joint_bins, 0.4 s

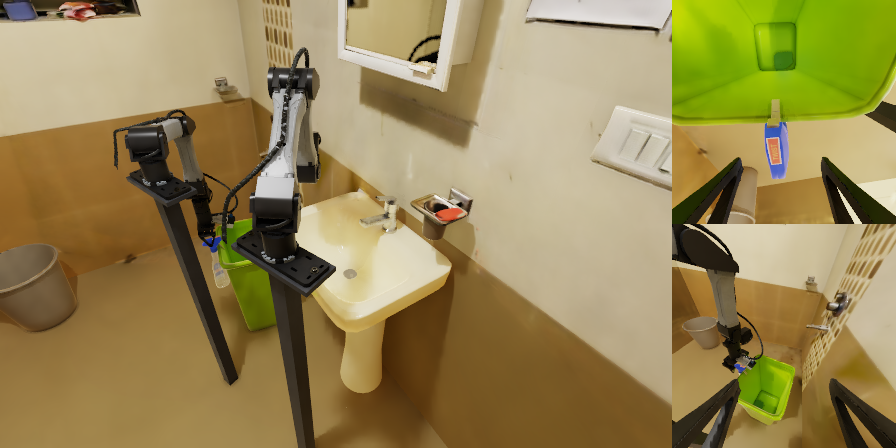R joints 34 145 57 72 -42 -19, 350 141 156, 22 95 -21, 97 -20 13, 92. L joints 49 193 98 4 0 82, 202 463 -249, -2 -2 -100, -54 -84 2, 80. Camera -319 -622 638, 63 50 -60, 62 -78 0

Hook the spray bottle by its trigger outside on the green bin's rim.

128 128 128 128 128 128 255 128 71 73 126 128 128 220
